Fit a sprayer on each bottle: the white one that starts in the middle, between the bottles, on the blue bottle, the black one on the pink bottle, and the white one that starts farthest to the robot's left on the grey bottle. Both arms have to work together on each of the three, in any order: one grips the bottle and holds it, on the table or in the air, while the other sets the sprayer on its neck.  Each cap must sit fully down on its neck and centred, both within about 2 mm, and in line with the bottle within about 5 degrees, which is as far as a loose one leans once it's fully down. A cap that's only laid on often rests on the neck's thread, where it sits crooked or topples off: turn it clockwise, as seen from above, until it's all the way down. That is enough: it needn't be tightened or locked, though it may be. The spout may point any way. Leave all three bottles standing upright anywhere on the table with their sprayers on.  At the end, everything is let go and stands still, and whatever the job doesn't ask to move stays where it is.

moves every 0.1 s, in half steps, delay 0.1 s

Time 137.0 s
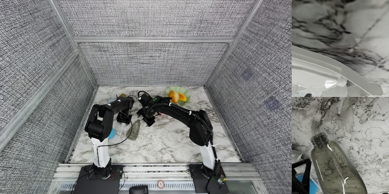C550 R493673340462592496570526434082 L453694342481597486597517484047

hold
hold
L500500500500500500460
L500500500499500502460
L500500500500500500471
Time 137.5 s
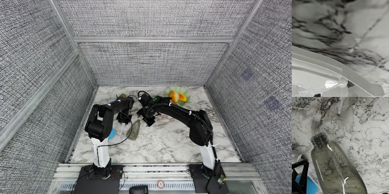C550 R493673340462592496570526434082 L453694342481597486597517484030

L500500500500500500471
L500500500500498500470
R505500498501492498500 L503470495497500498490
R509500496499486497500 L505440491
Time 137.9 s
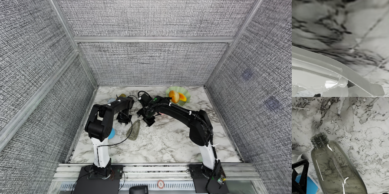C550 R493673340462592496570526434082 L453694342481597486597517484030

R515500494500478496500 L510412487495500497490
R514498496500480496500 L510418490
R514500499500478496500 L526416487511506485490
R515504502499478493500 L540414481522512473490
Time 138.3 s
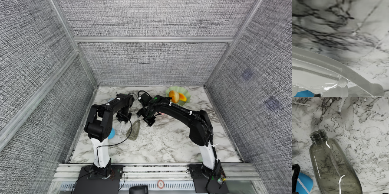C550 R494672339463593495575527440082 L453687342480597483597517484030

R517506503499474493500 L552412472532516463490
R518506501499472493500 L562412464538520457490
R516506500497472494500 L566420459539522455490
R512504502497474494500 L566426459537524454490
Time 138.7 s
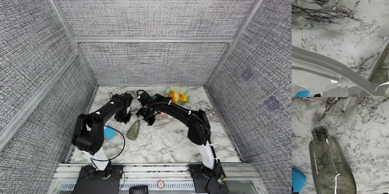C550 R494671339465593492582526450082 L457676336493600497598507479030

R512508502496480495500 L556446474529518464490
R499512502493482496500 L556446474529520464490
R486516504491480500500 L558442470530520462490
R463520513491480504500 L561432461535522458490
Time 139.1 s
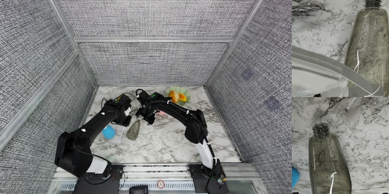C550 R493671339467594489587526458082 L463669329508599510596495472030

R453524515493480505500 L565420458540524454490
R470522504492484502500 L565420461540524454490
R493516496491490500500 L567422462540526454490
R509510484490492497500 L569424467540526454490
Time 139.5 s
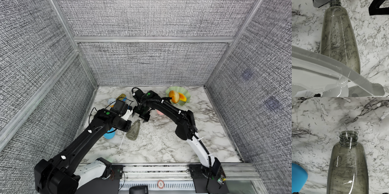C550 R485674344464592486589529464082 L469660321526593524591485461030

R509504489494494499500 L569422470540526454490
R504504493496496500500 L570418473540526454490
R505504496 L571414476543526453490
R505504496 L572412478543528453490
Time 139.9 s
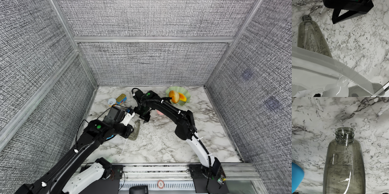C550 R485674343465592484589528465082 L476652315545583534582478447030

R504504497 L572410478544528451490
R502504501 L573404481544528451490
R502504501 L573402481544530451490
R501504503 L574398482544530449490
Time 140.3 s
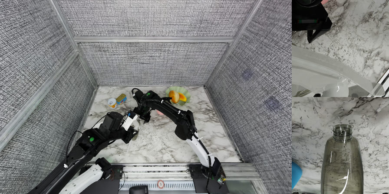C550 R486674342465592482590527466082 L484644311562568540570475433030

L573396481544532449490
L573392481547534449490
L571390480547536449490
L569386479550536448490
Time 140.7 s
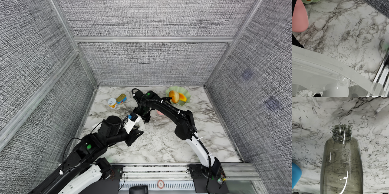C550 R486674342465592482590527466082 L493636308577550540557476421030

L567380475552538449490
L563376473554538448490
L560378471554538448490
L544396474547532457490
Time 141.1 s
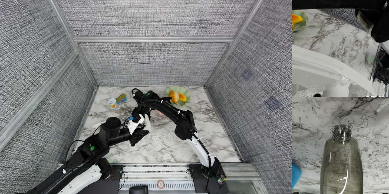C550 R486674342465592482590527466082 L502628307589530535541481411030

L538402473542528462490
L534406473541526463490
L530410471538526464490
L526418471536524468490
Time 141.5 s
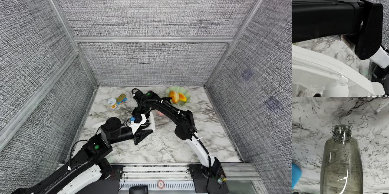C550 R486674342465592482590527466082 L507622306595516529530488406030

L517426473529520473490
L516434472527518476490
L516444475523518479490
L518450476523518479490
